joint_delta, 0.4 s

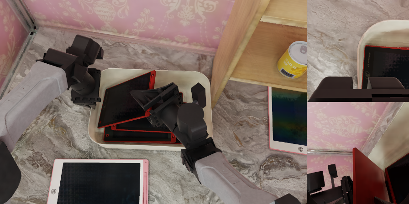R joints 34 125 75 39 -12 80, 455 95 142, 67 71 -18, -3 -22 -98, 58. L joints -9 127 108 -58 -2 -17, 439 232 66, 24 0 -97, 15 -99 4, 2. Camera 165 -6 775, 42 8 -91, 19 -98 1

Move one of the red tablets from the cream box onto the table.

R484464491500516495500 L504503504493482504498
